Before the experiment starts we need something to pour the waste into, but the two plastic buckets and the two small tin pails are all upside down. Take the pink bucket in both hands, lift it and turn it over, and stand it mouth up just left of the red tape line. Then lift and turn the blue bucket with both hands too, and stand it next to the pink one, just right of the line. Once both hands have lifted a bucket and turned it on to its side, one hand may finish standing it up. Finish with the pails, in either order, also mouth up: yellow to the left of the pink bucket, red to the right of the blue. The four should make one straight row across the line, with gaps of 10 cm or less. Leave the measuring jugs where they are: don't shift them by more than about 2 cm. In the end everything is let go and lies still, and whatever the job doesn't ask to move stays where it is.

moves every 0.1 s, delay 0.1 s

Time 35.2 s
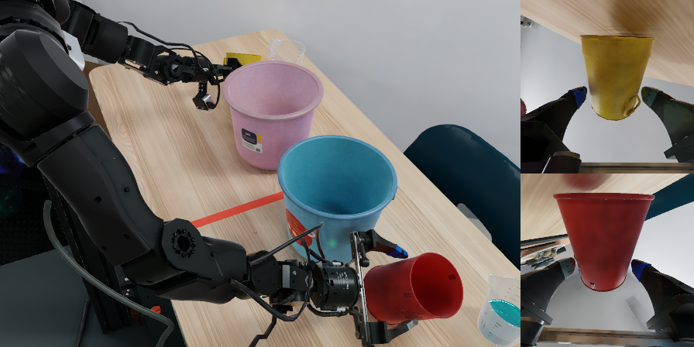C545 R560661350595528514497464593093e472610331 L490665508573539556432533565089e413610463

R502503504482499497500 L505503498514501511500
R501504503481500497500 L502504499514501512500
R497505501485500498500 L497507497511500510500
R493507501489500499500 L494509494507500507500
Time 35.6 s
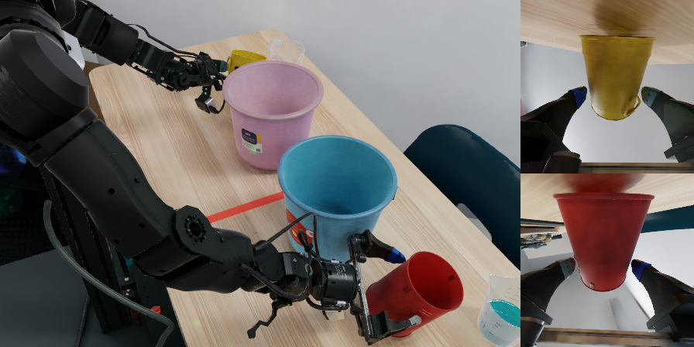C545 R560663351596528507497487599093e474610334 L492665508569537562430512570089e418609463

R487510500494500500500 L491511490503500504500
R484511502 L488514487501500503500
R481512500e498497492 L486515485499500503500e497499502
R479512500500499503500e499496490 L485516483498500503500e496497503
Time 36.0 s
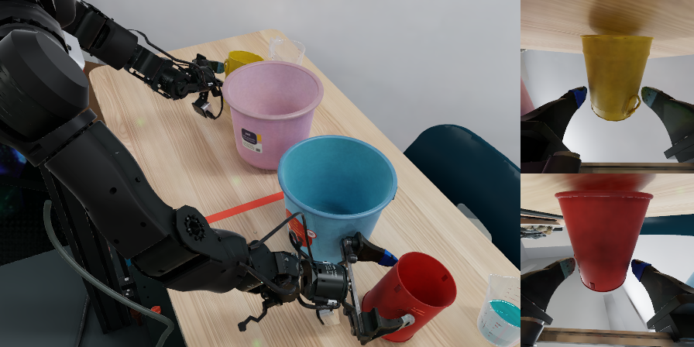C545 R557664350597524503498497600093e474610334 L489666506567533566429503571089e418610463

R484510501498497503500 L488513486498501504500
R488507501500498503500 L492508490
R493505500500499502514 L495505495499500501514
R495504500 L497503497500500501506
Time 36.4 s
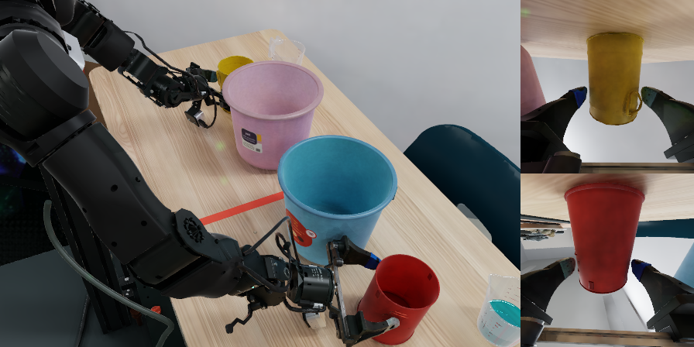C545 R552666351597525504496497600093e473610332 L486670502567536565429502571089e417609463

R497503500 L499502498
R498503501 L500501498
R498503501 L500501498
R498502501
R498502502
R498502501
R498502501
R498502501
R498502501
R498502500
R498502500
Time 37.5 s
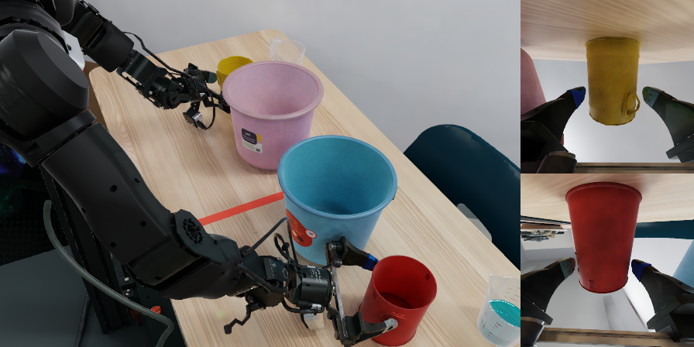C545 R552666350596526504496497600093e473610331 L485671502566537566429501571093e416609463

R498502500
R498503500
R498503500
R498502501
R498502502
R498502501
R498502501
R498502501
R499502500
R499502500
R499502501
R498501502
R498501501
R499502501
R499502500
R498502501
R498501501
R498502501
R495501500 L498499498
R492501500 L495499495
R484498499 L489497490
R479496498 L484494489
R472492498 L481490482499501498500
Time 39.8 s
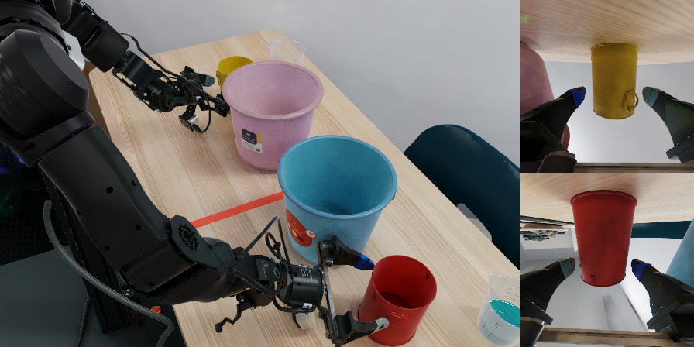C545 R547666351596526504496498600093e472609328 L482671498566538565430501571093e413609464

R469488500 L480486480498502497500
R478490500 L485490486
R476487500502499501500 L484485484499501498500
R470479499503499500500 L479478479499502496500
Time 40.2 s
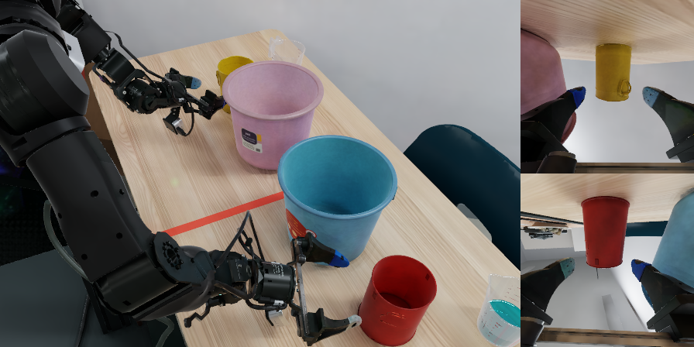C545 R537662350596527505496498600093e468605320 L475666491568537563431504572093e405605467

R472484499 L481483482498503497500
R481489501 L488488488498502498500
R491493500 L495492496
R497497499 L498497500
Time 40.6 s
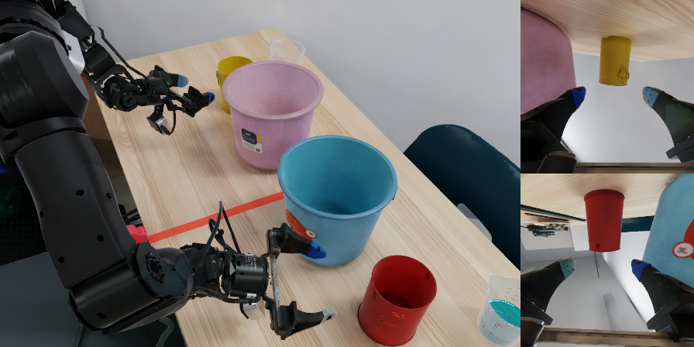C545 R528657350596527506495496600093e465601314 L468661484571536560433508574093e399601468

L499498502
L500498503
L500498503
L500498503
L500498503
L500498503
L500498503
L500498503
L500498503
L500499502
hold
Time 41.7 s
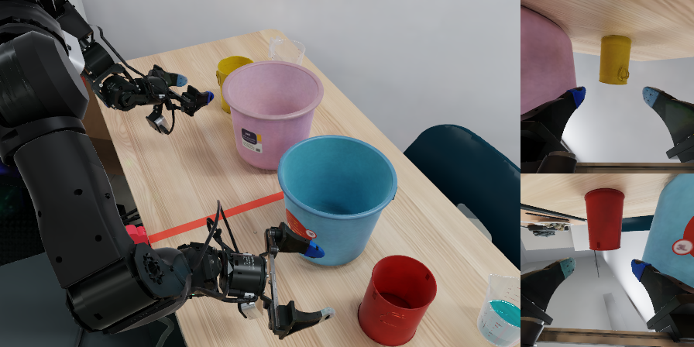C545 R527656350596527506495496600093e465601314 L468660484571536560433508574093e399600469

hold
hold
hold
hold
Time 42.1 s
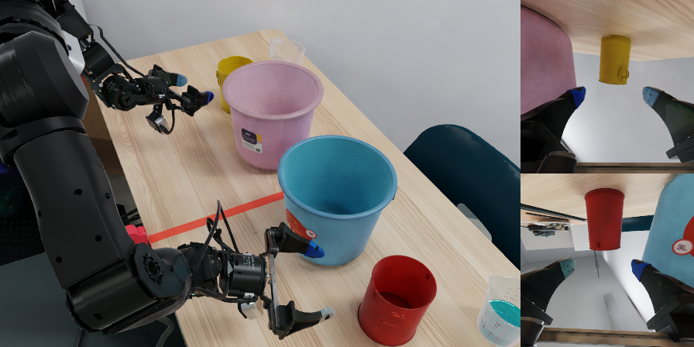C545 R527656350596527506495496600093e465601314 L468660484571536560433508574093e399600469

hold
hold
hold
hold
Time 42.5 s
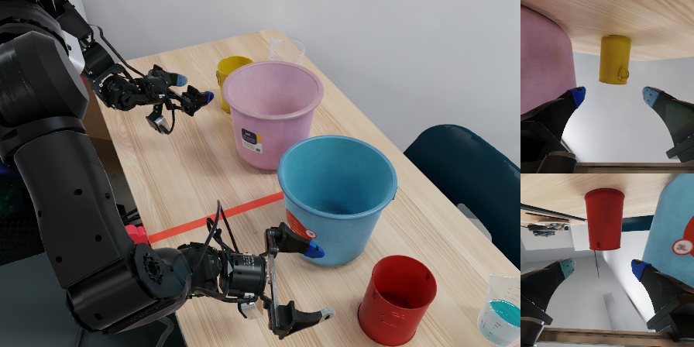C545 R527656350596527506495496600093e465601314 L468660484571536560433508574093e399600469

hold
hold
hold
hold
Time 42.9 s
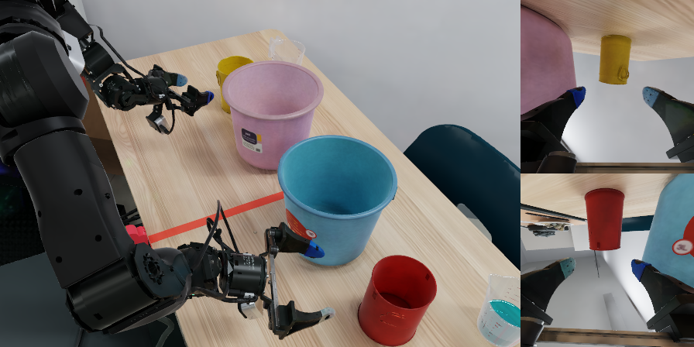C545 R527656350596527506495496600093e465601314 L468660484571536560433508574093e399600469

done
